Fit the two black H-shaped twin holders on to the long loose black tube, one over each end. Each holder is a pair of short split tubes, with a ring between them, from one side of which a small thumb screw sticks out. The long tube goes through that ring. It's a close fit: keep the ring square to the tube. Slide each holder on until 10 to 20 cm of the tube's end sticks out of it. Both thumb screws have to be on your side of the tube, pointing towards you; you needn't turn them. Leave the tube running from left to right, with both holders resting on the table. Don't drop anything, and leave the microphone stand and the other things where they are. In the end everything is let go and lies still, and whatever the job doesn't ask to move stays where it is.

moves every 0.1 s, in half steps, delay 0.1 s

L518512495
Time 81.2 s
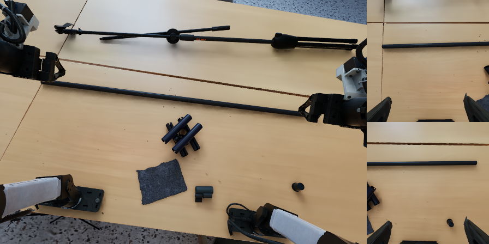C566 R596606303505588548599501489092 L421605326506588547599499488092

L537526487
L568544476
L587552465506496500500
L605562455510498497500
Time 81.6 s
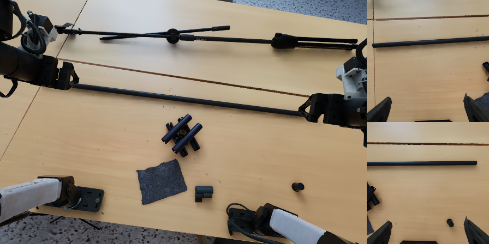C566 R596606303505588548599501489092 L427611325507589544599500484092

L609570453514500495500
L609574453519506490500
L609574455521510490500
L609574453523516488500
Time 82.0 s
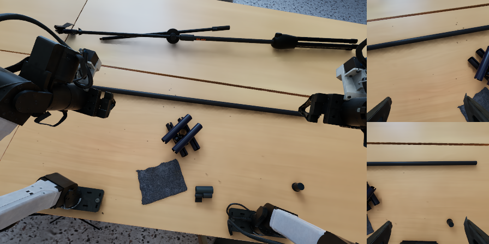C566 R596606303505588548599501489092 L452626316517585550596498471092

L611572455525518488500
L609572453527522488500
L609572455529524488500
L607574457529524490500
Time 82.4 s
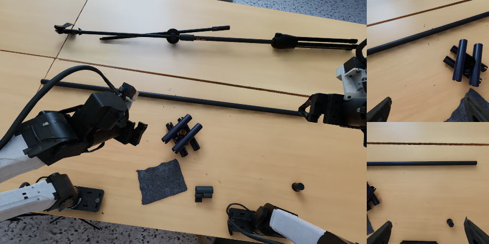C566 R596606303505588548599501489092 L475639308534574557588496453092

L605578459530526494500
L588582467526522498500
L570578474522520500500
L543562490516512505500
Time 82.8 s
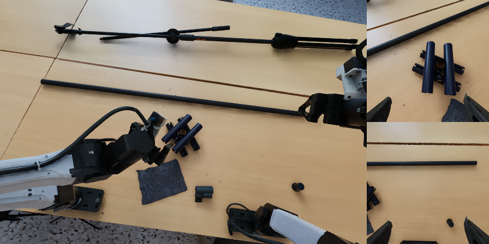C566 R596606303505588548599501489092 L494650301550562560579495439092

L526552498511506509500
L510528503507502507500
L504512502504500506500
hold
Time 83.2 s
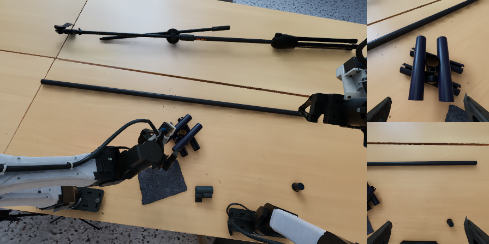C566 R596606303505588548599501489092 L501660300552560561576499435092

L502496502
L502496502
L502496500
L502496500
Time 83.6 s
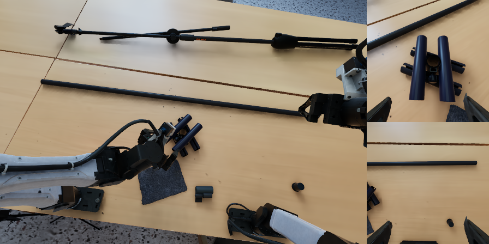C566 R596606303505588548599501489092 L500660300552560561576500435092

L502496500
L502496502
L502498502
hold
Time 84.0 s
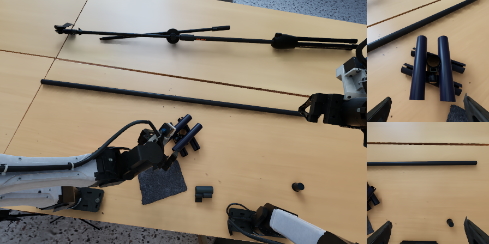C566 R596606303505588548599501489092 L500660300552560562576501435092

L502498500
L502498500
L515506509500502498500
L529514516
L529532516500506502500
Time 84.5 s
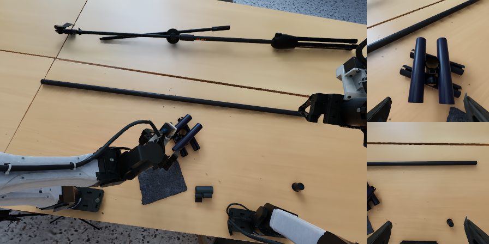C566 R596606303505588548599501489092 L501660300552559562576501435092

L527538516498506500500
L519534513
L508534505
L502530502
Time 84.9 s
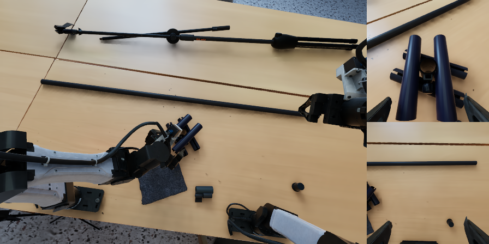C566 R596606303505588548599501489092 L506666302553558561575502433092

L496532500
L490528499
L488524497496502504500
L490514499
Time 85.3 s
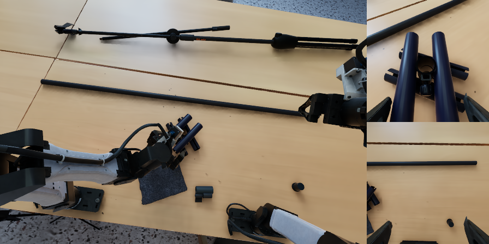C566 R596606303505588548599501489092 L507669302554557561574502433092

L490512499
L490514499
L490514499
L494510500
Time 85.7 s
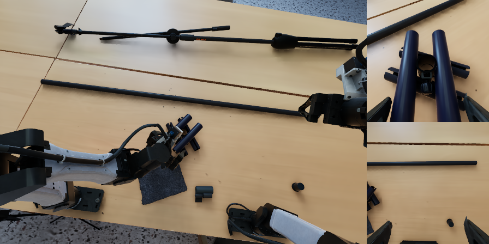C566 R596606303505588548599501489092 L506669302554558561574502433092

L498506500
hold
hold
hold
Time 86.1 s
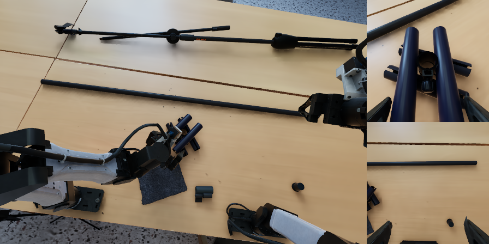C566 R596606303505588548599501489092 L506670302554559560574501432092

hold
L498500500500500500460
L498500500500500500460
L500500500500500500460
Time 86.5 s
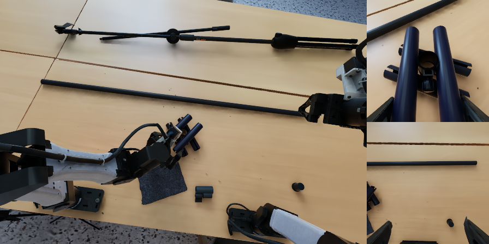C566 R596606303505588548599501489092 L506670302554559560574501432082

L500500500500500500460
L500500500500498500460
L498482500
L498466498
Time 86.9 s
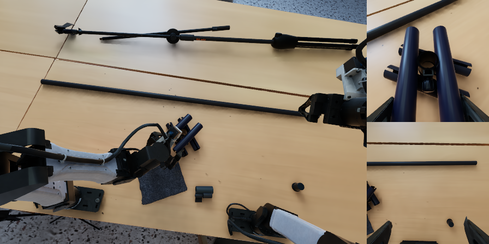C566 R596606303505588548599501489092 L506670302554559560574501432082

L496438494
L500418494
L506398494503498488490
L514384495507498481490
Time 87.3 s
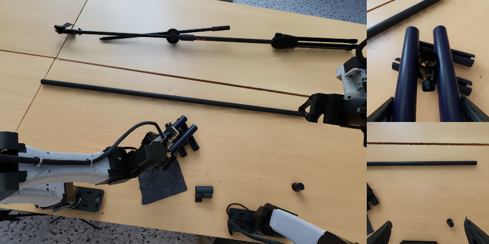C566 R596606303505588548599501489092 L501669300549565558573505432082

L522386494508498477490
L522398494508498477490
L520422498507496481490
L520436504507496483490
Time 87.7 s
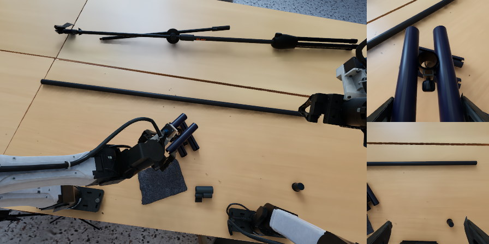C566 R596606303505588548599501489092 L500660298550565557572505431082

L523440506507494483490
L521444506507494483490
L521444506507496483490
L521444506507496483490
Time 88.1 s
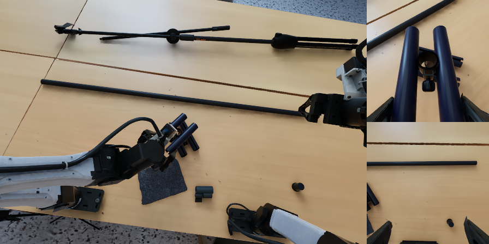C566 R596606303505588548599501489092 L500659298550564558573505431082

L517452507505496486490
L510470505503496492490
L502490502
hold
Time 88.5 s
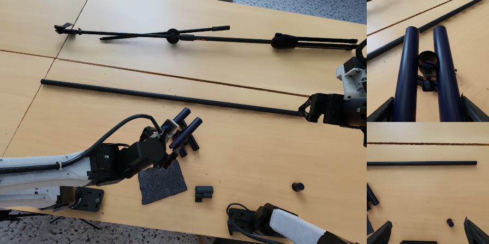C566 R596606303505588548599501489092 L502652299554559560574502433082

hold
hold
hold
R481510510500492500463 L483490515500494500490
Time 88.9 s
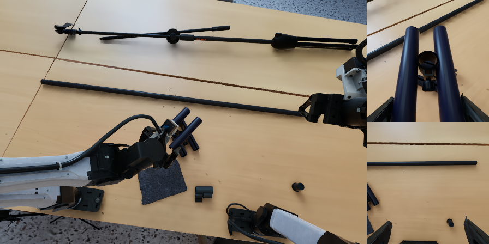C566 R596606303505588548599501489092 L502652299553559561574502433082

R463522519500484500463 L464480529500488500490
R429542538500468500481 L430464554502476498490
R405552546502460500500 L402454576502466496490
R386562553500450500500 L375452586508464501490
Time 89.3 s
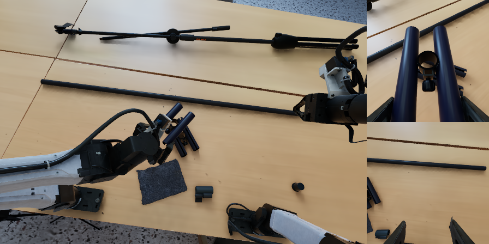C566 R588611307499588548600501501055 L494649304547560564580502440082

R376568556500446502500 L362456585513468511490
R370574561500440502500 L356462576516478523490
R366580561496436504500 L351472566517486535490
R364578561498432504500 L350478558517490543490
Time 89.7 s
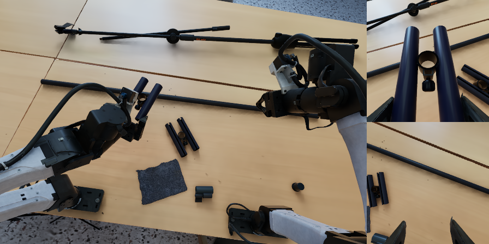C566 R568622318484587547595501531055 L469640319528556578592508461082

R362576561500430506500 L352482554516492549490
R358576560501428508500 L349490546510492555490
R358574558501428510500 L349496542505492560490
R354566562505428512500 L349496538501492564490
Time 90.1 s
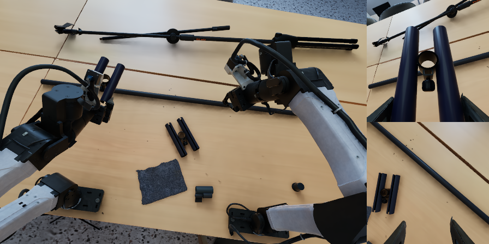C566 R547637329467587537579504561055 L441634329503552586593531479082

R351546570513428515500 L349492538499494564490
R349538574518430519500 L349492538495496567490
R349540572518430521500 L346498536487498567490
R351546570518432521500 L346502536482502570490
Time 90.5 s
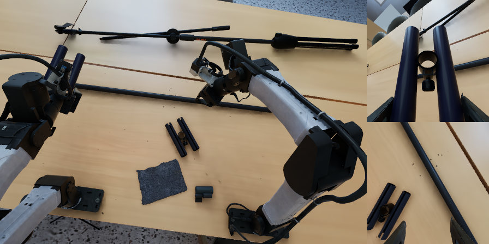C566 R525650341452585523553507584055 L411631335474547585581558493082

R351550568518432523500 L346500536480506570490
R366546559518440523500 L346508534474510570490
R383542545516446523500 L346516534470512571490
R414532527511462517500 L348530536464518573490
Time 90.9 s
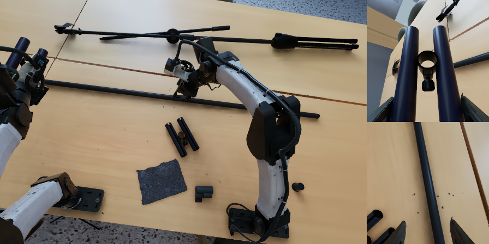C566 R504662353440579512525505597055 L382630340452540578557582494082

R435524517509474513500 L349542540460522573490
R458508505505484510500 L360564549456528576490
R472494504505490508500 L368582559452532576490
R482490501504492506500 L407602568455536564490
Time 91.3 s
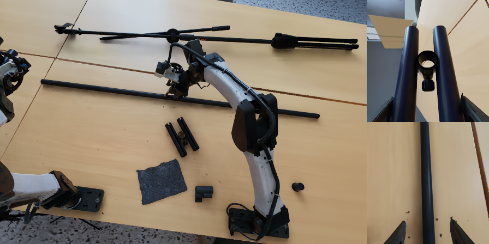C566 R496668355436577507514503599055 L354635347440530574522595479082

R484490501502494506500 L439610571460536551490
R484492499502494506500 L477592562472532532490
R484492499502494506500 L496572550483524517490
R486494499502494504500 L504542530493518509490
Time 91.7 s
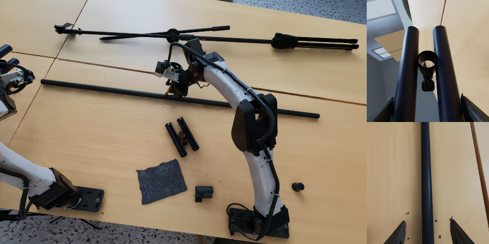C566 R496668356435576507513502599055 L343650356442529576496592462082

R490496499 L505524518496514502490
R494502498 L507518511498512500490
L507516509498510500490
L507520507498510498490
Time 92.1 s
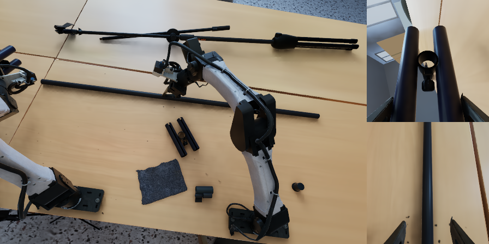C566 R494667356434575506510501599055 L342652358443528577492592461082

L506520506498508498490
L506518504498508498490
L504510504
L504504502
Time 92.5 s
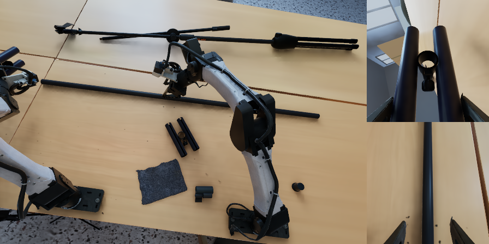C566 R494667356434575506510502599055 L343653359445529579491591460082

hold
hold
hold
hold
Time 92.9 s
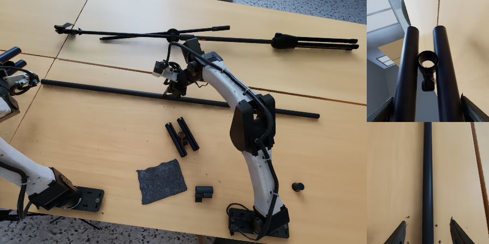C566 R494667356434575506510502599055 L344654360447529580490591460082

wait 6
R490514501500500500495
R478528502500500500495
R474548502
R476560502
R490556503
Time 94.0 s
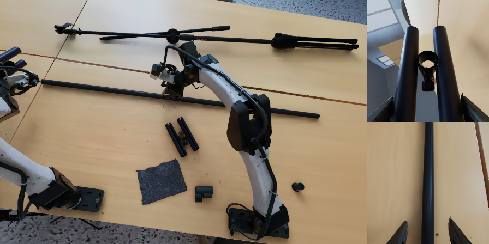C566 R491671356433574505508500600051 L344654360447529580490591460082

R502554500494504498500
R508552495494504496500
R509554491492504497500
R511546491492504497500
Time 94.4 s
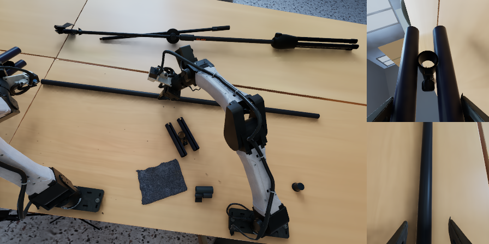C566 R489675357432573506508498600051 L344654360447529580490591460082

R511536491492504497500
R511530491492504497500
R509526491494504496500
R509526491494504496500
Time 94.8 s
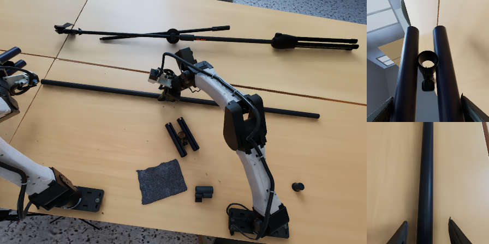C566 R489677357432573506508499600051 L344654360447529580490591460082

R511526493492504497500
R510518495494504496500
R506510500
R506508498
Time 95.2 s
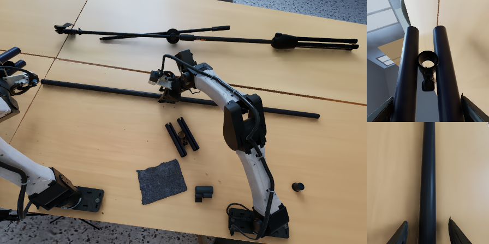C566 R489680356433574505508501600051 L344654360447529580491591460082

R504506500
R504504500
hold
hold
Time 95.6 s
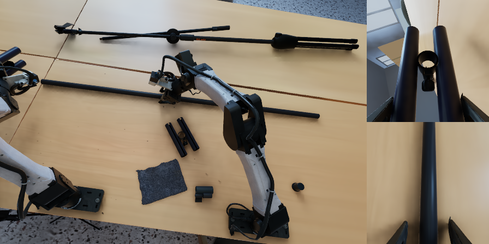C566 R490681356434575505509502600051 L344654360447529580491591460082

R500500500500500500460
R500500500500500500460
R500500500500500500470
R500500500500500500477
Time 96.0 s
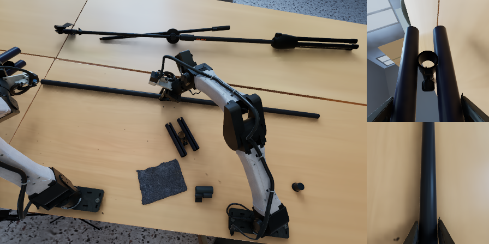C566 R490681356434575505510502600024 L344654360447529580491591460082

R500500500500500500477
R500500500500500500477
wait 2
R500484500500500504490
R502468500
R500452498501500508490
R500434498503500512490
R500424500503500514490 L512502497
R500414500503498514490 L521502492
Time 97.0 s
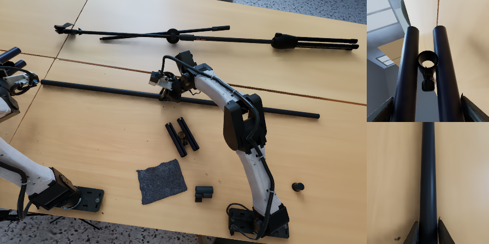C566 R490681355434575505510502600024 L344654360447529580491591460082

R498414504505500514490 L532502493500502502490
R497414508507500513490 L536492497502504504490
R495416512509500513490 L538480503504506506490
R495416512511500513490 L541474507506506506490
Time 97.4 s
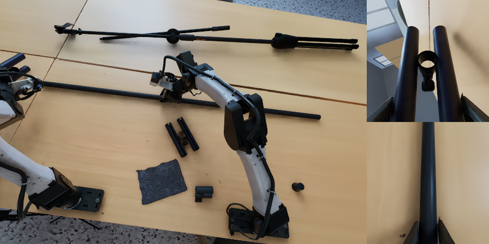C566 R490681354433575502509506599024 L347658357447531579492590458082

R495416514511500513490 L529470508506504506490
R495416514511500513490 L519470509506504504490
R495416514511500513490 L511472507504502504490
R493420513511500513490 L509472507504502504490
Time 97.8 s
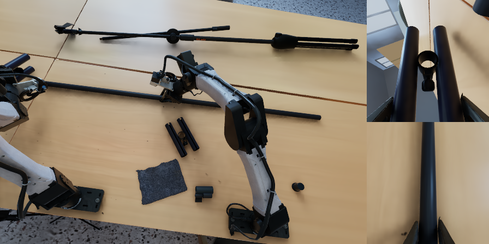C566 R491679354433574502510507599024 L350658356448531579490591459082

R491432511511498511490 L509472507504502504490
R490458505506498506490 L511474507504502504490
R494488502 L509478507
R496504502 L506490506
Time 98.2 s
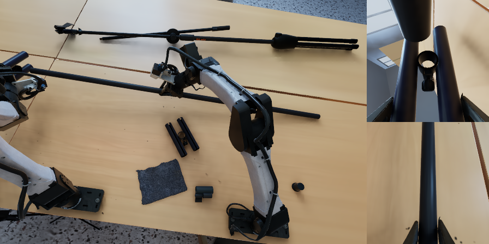C566 R490670355429570505510503599024 L350656357447529580489591460082

R496506504
R496508504
R498510502
R500518500
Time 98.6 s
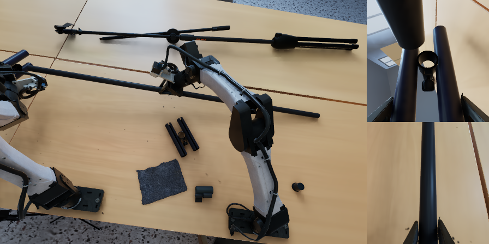C566 R490668356428570505509502600024 L351655357448528580489591461082

R502518500
R502518500
R502520500
R502520500
R502520500
R502518500
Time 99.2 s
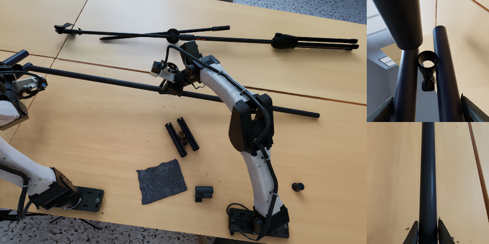C566 R490668356429570505509502600024 L351655357448528580489591461082

R502512500
R502504500
hold
hold
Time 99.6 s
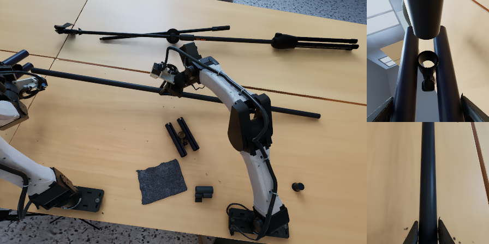C566 R490670356430571505510503599024 L351655357448528580489591461082

L512506499
L524510500
L536516497498498498490
L538520495
L535518491500494498490
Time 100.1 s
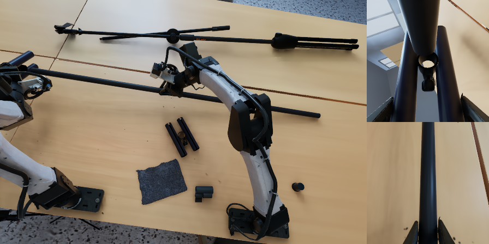C566 R490670356430571505510503599024 L355656358448529581488591460082

L531514491502492498490
L525512490500492498490
L519510490500492498490
L507502489502494498490
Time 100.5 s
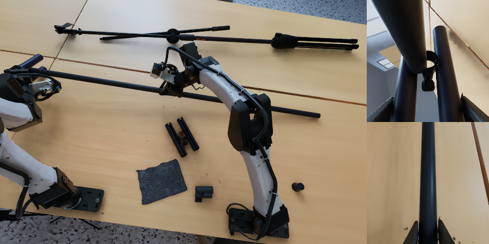C566 R490670356430571505510503600024 L362660358448531580489590458082

L501498492502494500490
L499498492
L500500494
L500500494
